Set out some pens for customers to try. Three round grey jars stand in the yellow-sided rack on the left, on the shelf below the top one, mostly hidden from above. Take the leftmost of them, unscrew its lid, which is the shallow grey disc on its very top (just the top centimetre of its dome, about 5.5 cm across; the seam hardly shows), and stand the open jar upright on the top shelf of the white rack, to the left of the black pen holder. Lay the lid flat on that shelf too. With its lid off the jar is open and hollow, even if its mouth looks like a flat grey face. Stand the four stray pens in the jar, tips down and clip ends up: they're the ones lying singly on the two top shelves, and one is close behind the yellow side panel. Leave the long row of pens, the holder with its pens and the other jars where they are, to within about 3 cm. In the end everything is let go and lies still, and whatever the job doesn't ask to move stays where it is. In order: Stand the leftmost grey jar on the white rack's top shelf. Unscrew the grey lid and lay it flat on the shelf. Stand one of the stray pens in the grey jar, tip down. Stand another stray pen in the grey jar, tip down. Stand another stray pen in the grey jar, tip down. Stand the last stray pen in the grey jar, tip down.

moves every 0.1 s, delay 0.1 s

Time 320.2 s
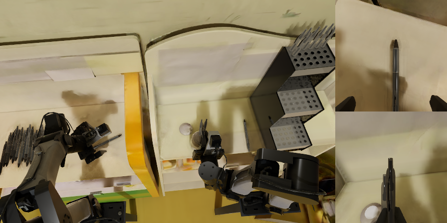C564 R534700325494514599599511505010 L435711322538585536547516413091

R501502497
R502499498
R502499498
R502499498
R502499498
R502499498
R502499498
R502500499
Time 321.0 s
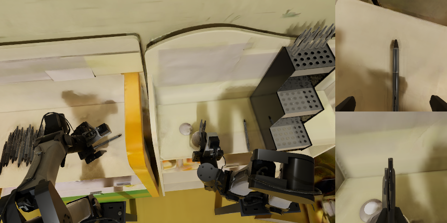C564 R534701324493514599599509506010 L435711322538585536547516413091

R502500500
R502500500
R502500500
R502500500
R502500500
R502500500
R502500500
R502500500
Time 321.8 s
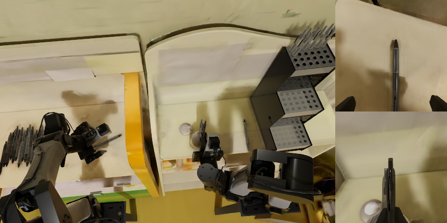C564 R534701324494514599599510505010 L435711322538585536547516413091

R502501500
hold
R502501500
R502500500
R502500500
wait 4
R502501500500500499522
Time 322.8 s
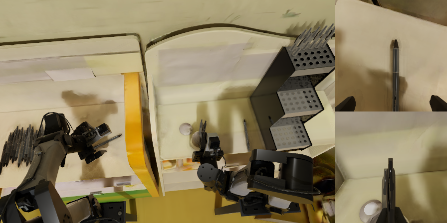C564 R534701324494513599599510505010 L435711322538585536547516413091

R501501500500500499522
R501501500500500500516
hold
R502501500
R502502499
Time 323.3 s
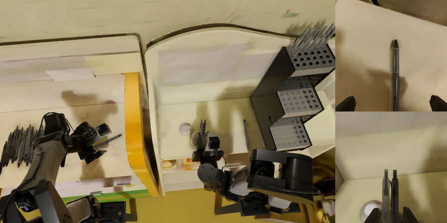C564 R534700324494513599599510505030 L435711322538585536547516413091

R502502499
R502502500
R501496488500495501500
R501491476500490502500
R511488475499489502500
R520484483498490503500
R530493497494496499500
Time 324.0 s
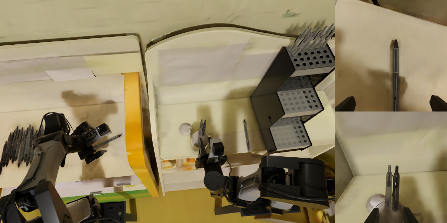C564 R535697318485512598598512513030 L435711322538585536547516413091

R532504505491498495500
R533517510487500491500
R535529510484499488500
R534539507479498487500
R533544505476497487500
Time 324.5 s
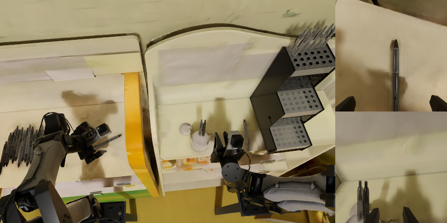C564 R549694322490519598599513508030 L435711322538585536547516413091

R529546502472496488500
R526546499469496490500
R521538496468496492500
R516527495468496496500
R514516495469497498500
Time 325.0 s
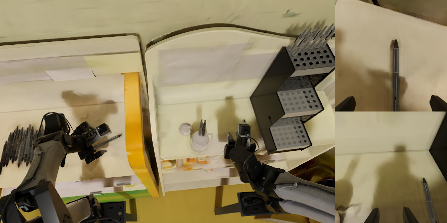C564 R564706326499551586600501501030 L435711322538585536547516413091

R516512493469497499500
R519512491469497498500
R520513489471497498500
R513513487476496498500
R509512488481496498500
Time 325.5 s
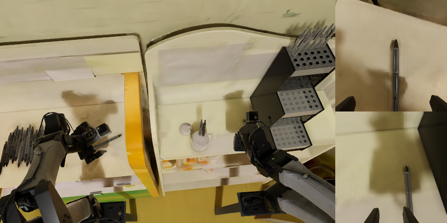C564 R575709327506575566600497495030 L435711322538585536547516413091

R507509491485497499500
R508505496489499499500
R506502498491500500500
R504501499493499500500
R504500500494499501500
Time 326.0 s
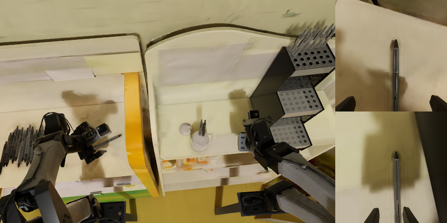C564 R579713325509583555600492495030 L435711322538585536547516413091

R505499500494500501500
R505499501494500501500
R501498501495500501500
R499498500497499502500
R497497499498499502500
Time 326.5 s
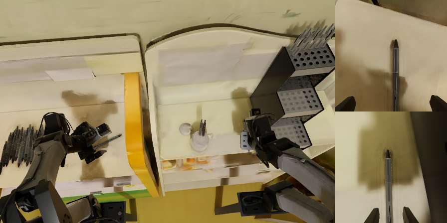C564 R581714326512585551599489494030 L435711322538585536547516413091

R497496499498499503500
R497496499498499503500
R497496499498499503500
R497496499499499503500
R497496499499500503500
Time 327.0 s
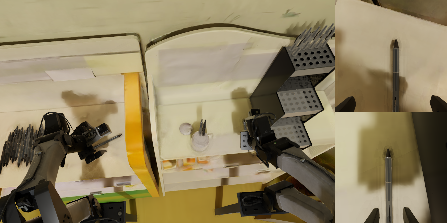C564 R581714325512585551599489495030 L435711322538585536547516413091

R497496499499500503500
R497496499499500503500
R497496499499500503500
R497496499499500503500
R497496499499500503500
R497495500
R497496501
R499497501
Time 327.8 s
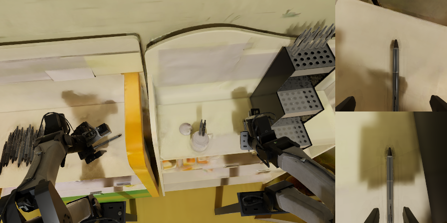C564 R581714325510586550599490496030 L435711322538585536547516413091

R499498500
R499498500
R500498500
R499497501
R499497501
R499497501
R499497501
R499497501
R499497501
R500498501
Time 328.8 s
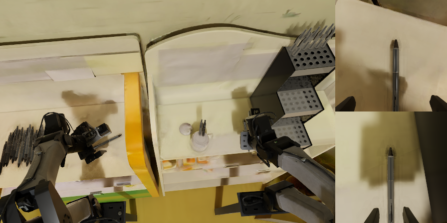C564 R581714325510586549599490496030 L435711322538585536547516413091

hold
hold
hold
R501503501498501500500
R502506501497501499500
R502508501496501499500
